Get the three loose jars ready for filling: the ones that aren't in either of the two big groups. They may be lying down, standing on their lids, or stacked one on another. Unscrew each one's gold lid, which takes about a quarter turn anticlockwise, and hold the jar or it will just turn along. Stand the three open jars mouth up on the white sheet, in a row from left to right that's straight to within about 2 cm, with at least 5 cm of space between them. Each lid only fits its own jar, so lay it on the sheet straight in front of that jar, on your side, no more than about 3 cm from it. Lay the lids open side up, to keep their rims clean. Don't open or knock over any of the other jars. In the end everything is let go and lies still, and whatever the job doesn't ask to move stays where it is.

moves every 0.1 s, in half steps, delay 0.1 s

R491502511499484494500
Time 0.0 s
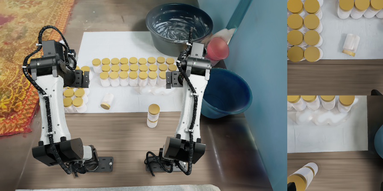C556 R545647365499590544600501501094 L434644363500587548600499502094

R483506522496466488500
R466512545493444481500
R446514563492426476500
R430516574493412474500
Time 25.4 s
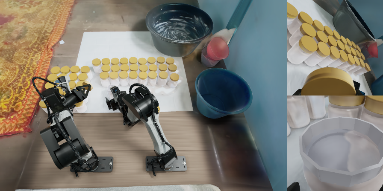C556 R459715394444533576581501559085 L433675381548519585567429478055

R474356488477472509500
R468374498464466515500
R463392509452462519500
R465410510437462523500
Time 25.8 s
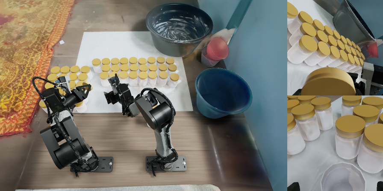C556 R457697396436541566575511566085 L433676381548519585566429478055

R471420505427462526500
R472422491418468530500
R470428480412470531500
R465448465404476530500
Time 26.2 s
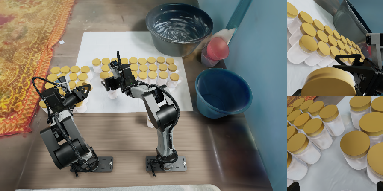C556 R455687402427550546566536565085 L433676381548519585566429478055

R467470452396480527500
R472474441391486524500
R475466436392492522500
R476454434393496520500
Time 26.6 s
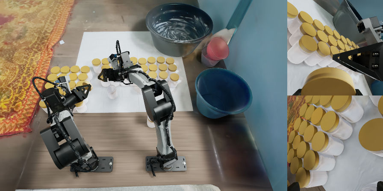C556 R450683400420558515558571539085 L433676381548519585566429478055

R477448432392500518500
R479446431393502513500
R480446429392506510500
R481444430396506508500
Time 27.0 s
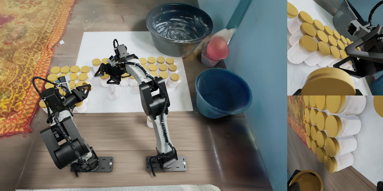C556 R447679394418557491557582500085 L433676381548519585566429478055

R480444432399508508500
R478446440414506508500
R479448445426504506500
R481452456444502509500
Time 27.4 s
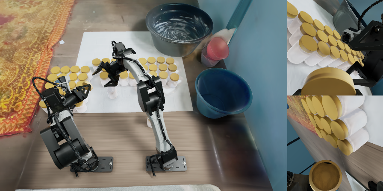C556 R446676390418551476557575466085 L433676381549519585566429478055

R480454461457500510500
R483458465471498512500
R483460472480496513500
R483462479487496513500
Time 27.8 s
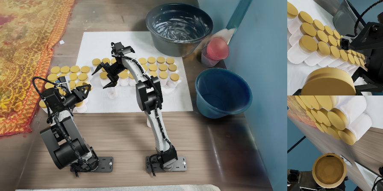C556 R445675388418549471557568454085 L433676381549519585566429478055

R483462482490496515500
R483464482491496513500
R483466482491496513500
R485468483494496513500
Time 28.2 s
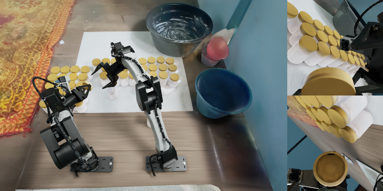C556 R444673387417547470556568453085 L433676381549519585566429478055

R489474488495496511500
R496482492497498508500
R499488497
R500494500
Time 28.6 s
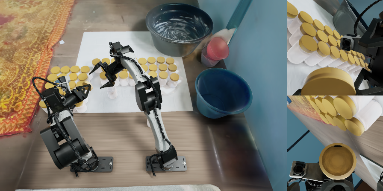C556 R443670385416542467554569452085 L433676381549519585566429478055

R502498501
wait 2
R491504506506500502500
R481508511509502504500
R466518504508500503500
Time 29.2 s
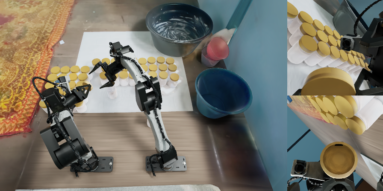C556 R442670385415542467553569451085 L433676381549519585566429478055

R454528496508500503500
R451526487506498502500
R452524485506498502500
R464506493509500504500
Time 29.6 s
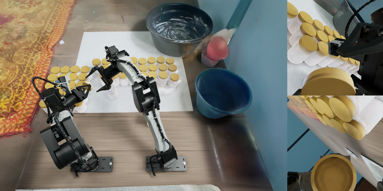C556 R436677382416541464555567450085 L433676381549519585566429478055

R475502498511502502500
R488496504511504502500
R494488508512504503500
R497480508514502504500
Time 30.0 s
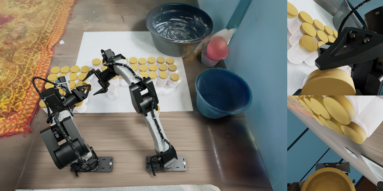C556 R433680381417541463555566449085 L433676381549519585566429478055

R497476508515502503500
R498476506515502503500
R498476506515502503500
R499478504513502502500
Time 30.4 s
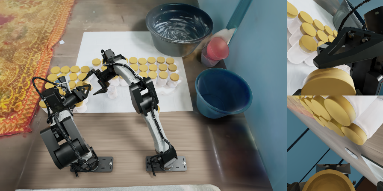C556 R433679381416541464554568450085 L433676381549519585566429478055

R499484504509500501500
R499496502506500499460
R499506502501500498460
R499506502501500498460
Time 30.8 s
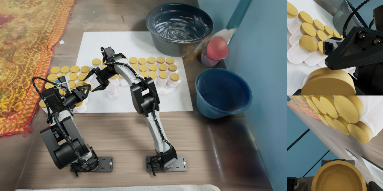C556 R433676382416542467553570452054 L433675381548519586567429478055

R499504502500500500460
R499504502500500500460
R499504502500500500460
R513520520504502491490 L499506476496504499518
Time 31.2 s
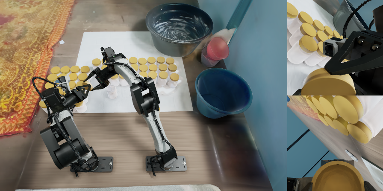C556 R433676382416542467553570452054 L433675381548519586567429478055

R527536539508504481490 L499514451492508497518
R532530531529506467490 L476502446498508511524
R537534510542506451490 L455482451507506526509
R544534469556506441490 L430446490524508551513
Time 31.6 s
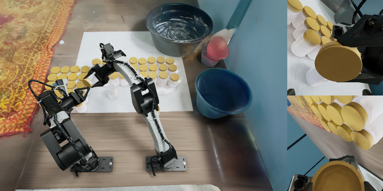C556 R434677386419554476559571461054 L428676376548522585568429480079

R545504439571502439490 L419424518531510569509
R539492434587494447490 L426432535530514570505
R528492468601490456490 L438454540524514561500
R532522507606494460490 L461482527514510545500
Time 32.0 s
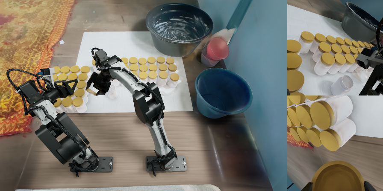C556 R439677370439579496579561488054 L414660382544522587586462466087

R532544531606496460490 L473496518508508532500
R535540542609498462490 L487508506504504519500
R527518546615496468490 L492512502499500512500
R526504544615496475490 L495514497497498505500
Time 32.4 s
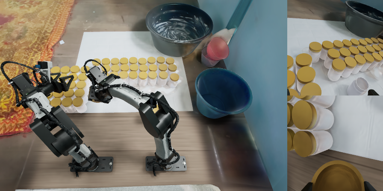C556 R445689367456585529590541518054 L411658385545523586589475461087

R526498544613498481490 L497514498
R535524549598500483490 L497514498
R538546551585502484490 L495512497
R539568561562504486490 L495512497
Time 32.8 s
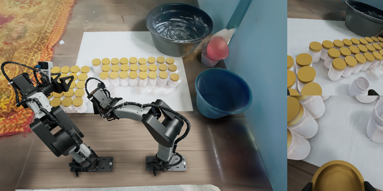C556 R451699367463571560591517537054 L411659385545524586589475461087

R535580566547506488490 L497510498
R524580569530506491490 L496508499
R525578567520506492490 L496506499
R524554559515508495490 L498504499
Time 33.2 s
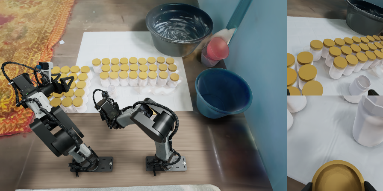C556 R456714372467565569592505539054 L411659385544525586589475462087

R517542547512506496490
R513528530509506497490
R515522522507504497490
R517516518505506496490
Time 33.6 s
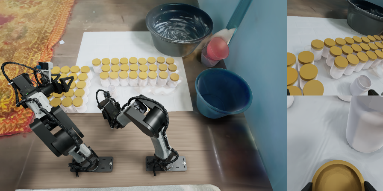C556 R456717376468562571592504539054 L411660385543525587589475463087

R518516517503506495490
R519520515502506494490
R519520515502506494490
R518518512502506494490
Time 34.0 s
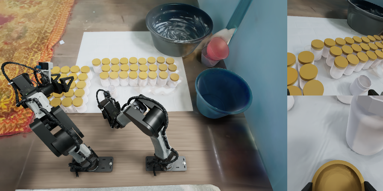C556 R456718377468562572592503538054 L411660385543525587589475463087

R512510508
R508504503
R506506502
R506506499
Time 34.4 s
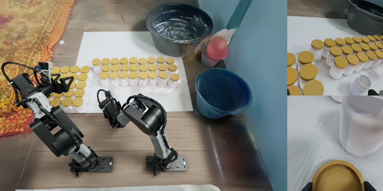C556 R457718378470561573593502537054 L411660385543525587589475463087

R504504498
R502504497
R502504497
R502504497
R502504497
R501504498
hold
R515498484492500490522
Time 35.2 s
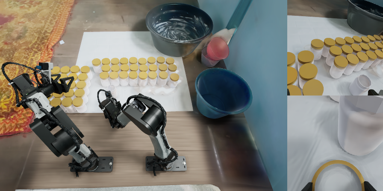C556 R458719378471561573593501536054 L411660385543525587589475463087

R531492468485500483522
R541446463482502481522
R546400459481502482500
R564354475482508488507
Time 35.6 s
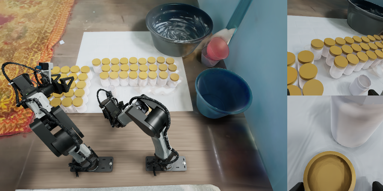C556 R463715375477568570593495536076 L411660385543525587589475463087

R577328493482514495506
R606334498479520496508
R629356487470522495505
R646388460461522491500
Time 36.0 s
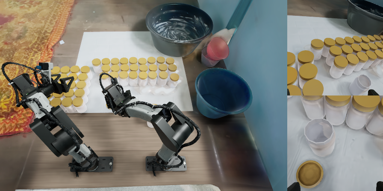C556 R477688378485570570597495525086 L411660385543525587589475463087

R651404439453520491500
R651422406442518493500
R649430380435516498500
R630446361426514504500
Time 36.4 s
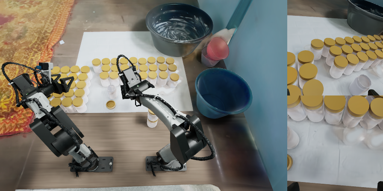C556 R498675375497581558599495512086 L411660385543525587589475463087

R613460347419510506500
R574476355423504511500
R545486367429502513500
R516494396443498513500
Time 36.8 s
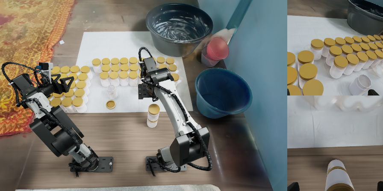C556 R519668360501596527600499500086 L411660385543525587589475463087

R502496420455498514500
R494492443471496512500
R493486457482496510500
R489482466489496509500
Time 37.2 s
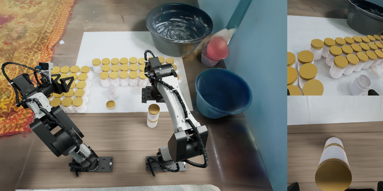C556 R520670354499599513600501500086 L411660385543525587589475463087

R490482472492498509500
R490482475492498509500
R490482475493498507500
R493484478494498506500
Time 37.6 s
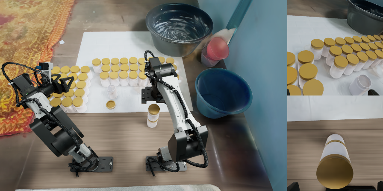C556 R519669353497599511600503501086 L411660385543525587589475463087

R496492481495498504500
R497496486
R500498493
R499496497
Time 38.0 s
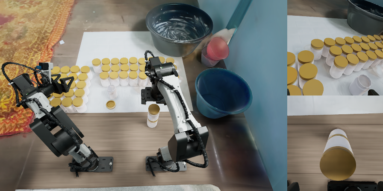C556 R519668351496600508600504501086 L411660385543525587589475463087

hold
hold
hold
hold
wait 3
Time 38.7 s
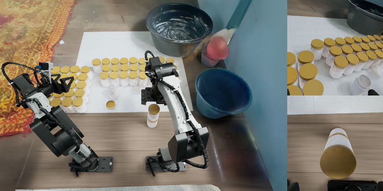C556 R519668350495600508600505501086 L411660385543525587589475463087

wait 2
R499510504497500498500
R498518506492500497500
R497540508488502497500
R496560509484502495500
R498576506482502495500
R501582503484502495500
R499566504491500496500
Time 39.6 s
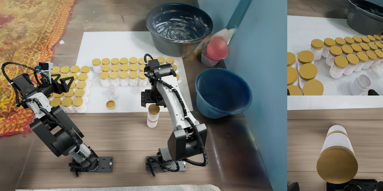C556 R519675349497600501600503501086 L411660385543525587589475463087

R498552506492500497500
R497536508
R497530508
R498528506
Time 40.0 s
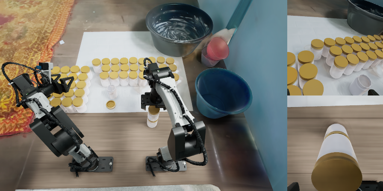C556 R519678349498600500600502501086 L411660385543525587589475463087

R499526504
R501526503
R501526503494502498500
R501522503
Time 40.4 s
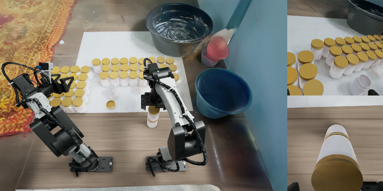C556 R519679349498600499600502501086 L411660385543525587589475463087

R498514503
R498506503
hold
hold
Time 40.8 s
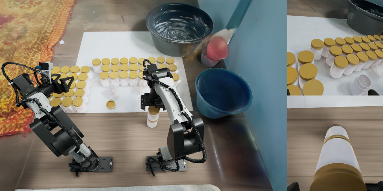C556 R519681350498600499600502501086 L411660385543525587589475463087

hold
hold
R501500498500500500460
R501500498500500500460
R501500498500500500460
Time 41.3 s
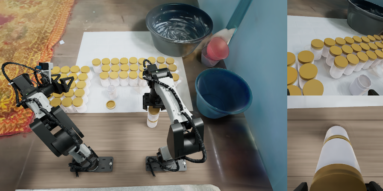C556 R519681350498600499600502501055 L411660385543525587589475463087

R501500498500500500460
R501500498500500500460
R501500498500500500460
R495478497499504502490
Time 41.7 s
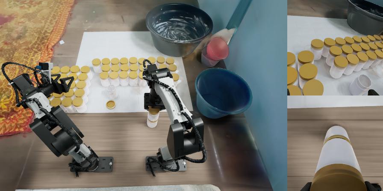C556 R519681350498600499600502501055 L411660385543525587589475463087

R491458496498510506490
R464438526505526518490
R438422555512540532490
R410434575509556544490
R392450577501566553490
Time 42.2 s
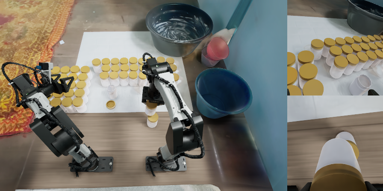C556 R514674356490599504599510489055 L411660385543525587589475463087

R378466580491572561490 L513498494507506514500
R368470583488576566490 L527494489513512528500
R367468582484576568490 L567496482521520548500
R363464580478574569490 L605492476527528561500
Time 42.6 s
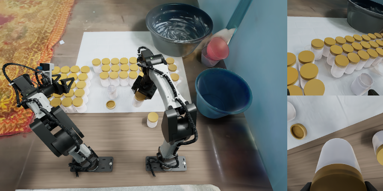C556 R497673367467594504581531450055 L412661384544525586590483459087

R368462573473568566490 L637506473532530571500
R373464569470562564490 L640518477538528577500
R389466556473550556490 L632546477539520576500
R403466549474540550490 L620560481542516574500
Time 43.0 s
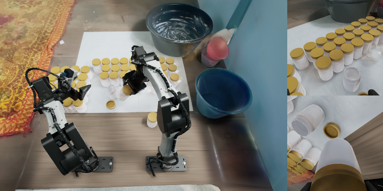C556 R482675376447584504551536422055 L439664377554527580579518441087

R423464538482528538490 L598560483542508564500
R439462531489518531490 L575550487541502554500
R456460524496510524490 L541528496536496540500
R466460518503504521490 L522512503531494530500
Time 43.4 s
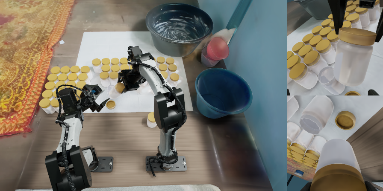C556 R475675379439579502537531412055 L458677371557529577564542436087

R471462515505500518490 L499494512523490520500
R474464514506498516490 L491486513519490515500
R477466513507498514490 L490482512514492512500
R477466513508498513490 L491486511511494509500
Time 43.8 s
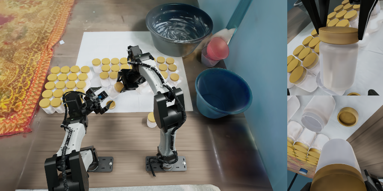C556 R474674380437577503534531411055 L459678371554527580563550440087

R480470513507498512490 L493490507509494508500
R486480507506498509490 L493490507509494508500
R491490503 L494492506507494507500
L495494504504496505500
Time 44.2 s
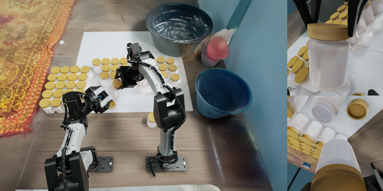C556 R472670381433574505533536413055 L458677372552526582563554443087

L497500501
hold
R503502499
R503504499
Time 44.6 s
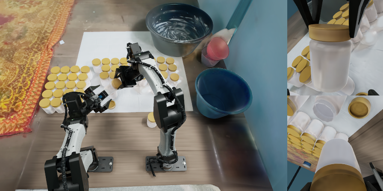C556 R471670381432574505533536413055 L458676372550525583563555445087

R503504499
R503504499
R503502499
R504502498
R503504499
R503504499
R503502499
R503504499
R503502499
R503502499
R501502498
R501502498
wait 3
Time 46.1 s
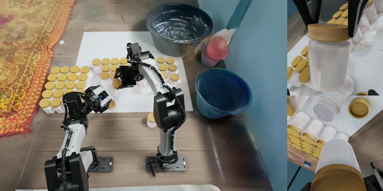C556 R471670381432574505533536413055 L458677372550526582563555444087

L502496511502500501500
L503494521502500504500
L511492538
L514488555504500505500
L517482561508500506500
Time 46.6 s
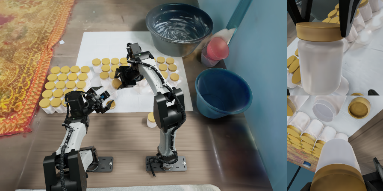C556 R471670381432574505533536413055 L461681373553531579560551439087

L513474564511498505500
L508474553512496503500
L505474544511496502500
L498470535512496501500
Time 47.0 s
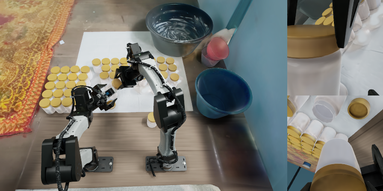C556 R472671381433574505533536413055 L465683378554532578558552438087

L495468530510494499500
L494468527511494498500
L494466527511494498500
L492468526510496499500
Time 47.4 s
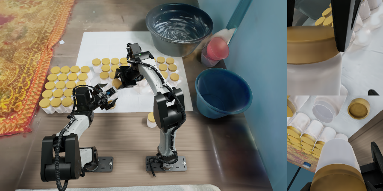C556 R472671381433574505533536413055 L465683379554532578558553438087

L493470524510496499500
L494474520508496498500
L494482513506496499500
L496490507503498499460
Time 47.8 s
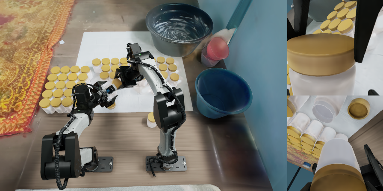C556 R472671381433574505533536413055 L464679381553529580559555441087

L498496503502498501460
L499500502500500500460
L499500502500500500460
L499500502500500500460
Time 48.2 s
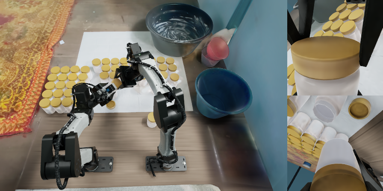C556 R471671381433574505533537413055 L464679382553528580559555441054

L500500500500500500460
R502500497521474497490
R502500497544448495490
R502500497564426494490
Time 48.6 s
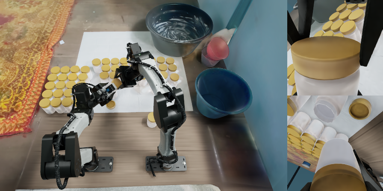C556 R471671382432574505539541418055 L464679382553528580559555441054

R502500497577412493490
R502500497584402493490
R502500497588398493490
R502500497591396493490
